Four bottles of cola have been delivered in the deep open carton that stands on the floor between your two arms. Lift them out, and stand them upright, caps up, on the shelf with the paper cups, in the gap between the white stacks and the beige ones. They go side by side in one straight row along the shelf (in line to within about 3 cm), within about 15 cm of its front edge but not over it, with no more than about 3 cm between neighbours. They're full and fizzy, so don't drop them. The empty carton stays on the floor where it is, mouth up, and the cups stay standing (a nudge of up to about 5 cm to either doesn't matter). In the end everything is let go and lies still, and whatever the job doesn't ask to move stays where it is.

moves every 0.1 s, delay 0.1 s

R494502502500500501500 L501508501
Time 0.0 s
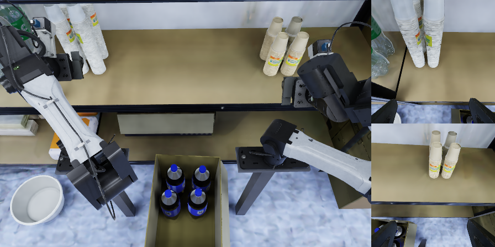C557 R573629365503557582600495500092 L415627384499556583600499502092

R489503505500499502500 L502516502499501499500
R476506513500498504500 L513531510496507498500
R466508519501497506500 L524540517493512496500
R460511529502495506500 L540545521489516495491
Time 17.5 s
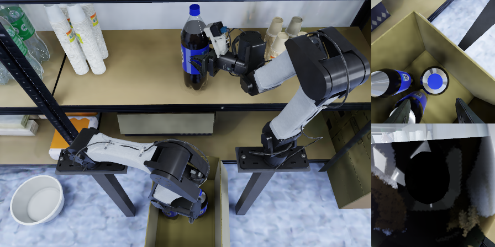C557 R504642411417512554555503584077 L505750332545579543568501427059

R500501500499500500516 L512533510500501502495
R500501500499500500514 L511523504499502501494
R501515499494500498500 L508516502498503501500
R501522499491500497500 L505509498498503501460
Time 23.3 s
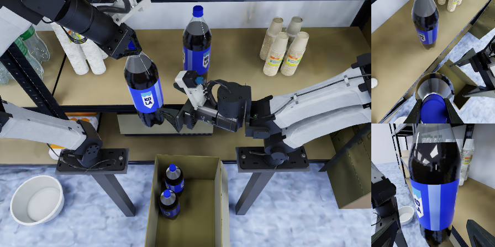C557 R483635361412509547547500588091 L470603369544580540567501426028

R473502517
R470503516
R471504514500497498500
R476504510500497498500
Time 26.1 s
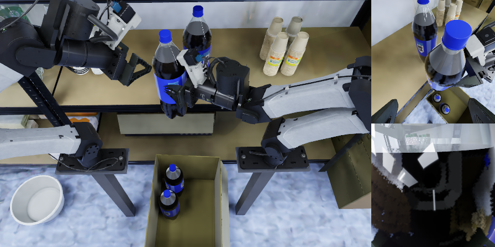C557 R496635381417512554554501584076 L471619372562555556569497428091

R553503504500491500490 L493545526513493491500
R549503501500488500490 L487535528513491492500
R545506498499485499490 L481523529512488493500
R542511496497483499490 L477517529512486494500
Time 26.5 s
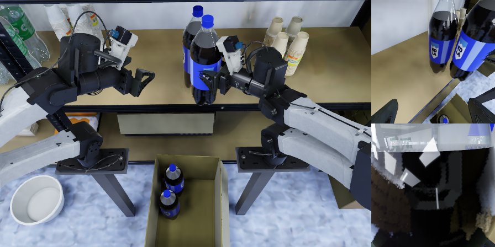C557 R517632390420508560560500580076 L467629381558540571578498437091

R538512500495482499490 L473511527511485495500
R535509505495482500490 L470508526511483496500
R520500516498485502490 L468504523510484497500
R508489526503488502490 L467502521509484498500
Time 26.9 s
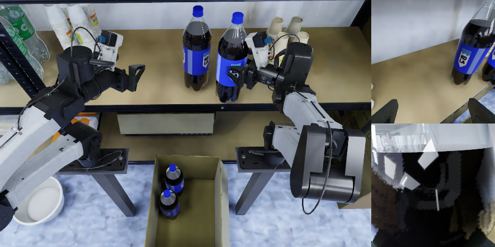C557 R534636399421512560560501580076 L454632392541526587591499458091

R493490530502491503490 L474500515507487499500
R486500530496495504490 L483500509506492500500
R485513525491498504490 L491500505504496500500
R488521522489500504490 L494500503503498501500
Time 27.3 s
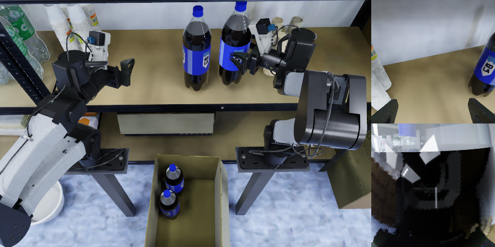C557 R531634408419507558557495582076 L449633395533521592594499467091

R493521516490501503490 L498499501
R496518511491501503490
R496514505492500503490
R495512502492498503490
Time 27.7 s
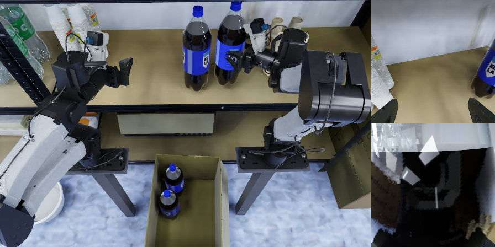C557 R531636412421508560560497580076 L448632395532521592595499467091

R495512500492497502490
R495513499491497502490
R495512499492497502490
R495512499492497502490
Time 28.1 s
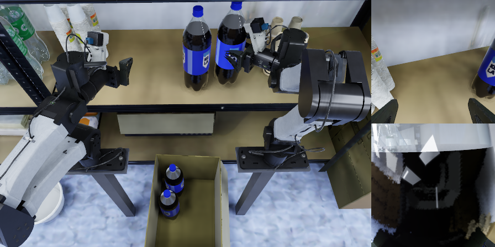C557 R531638412421509560560499580076 L448632395532520593594501467091

R495509499494497502490
R496505499496498502490
R497501499
R498499499
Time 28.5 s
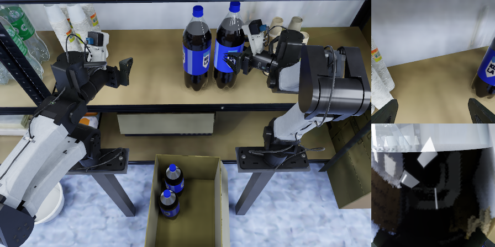C557 R530640412420511559559504580076 L448632395533520593594501467091

hold
hold
R499502499
R499504499500499500490
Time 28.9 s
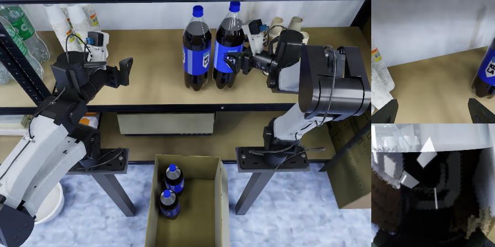C557 R530640412420510559559504580076 L448632395533520593594501467091

R499507499
R500509498497499500490
R500508498498499500517
R500506497499499500517
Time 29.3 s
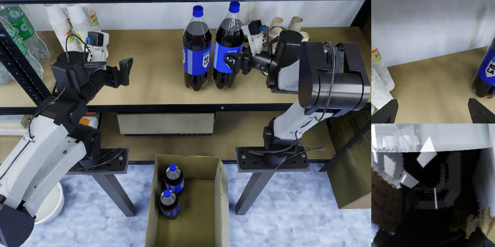C557 R530641412419510558559505581077 L448632395533520593594501467091

R500505497499500500514
R502520495492502500500
R504527496489504500500
R504528496488504500500
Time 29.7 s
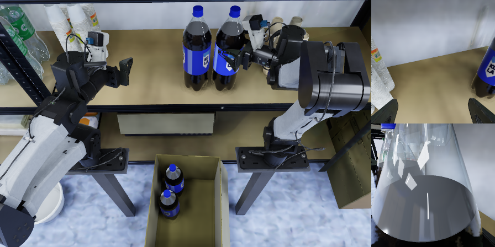C557 R529635413417505555555497583091 L448632395533520593594501467091

R510524491490504500500
R516519485493504500500
R528510477496503499500
R536503469
